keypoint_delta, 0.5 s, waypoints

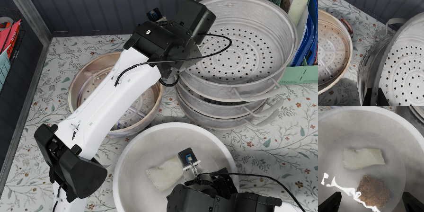R 16 664 152, -26 80 54, 91 0 42, 92. L -9 551 443, 1 80 61, 90 -27 33, 9. Camera 793, -9 87 49, 99 10 0

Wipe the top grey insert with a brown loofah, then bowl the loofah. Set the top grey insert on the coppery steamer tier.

R500500500497501497506500500 L494486497494496506511492512
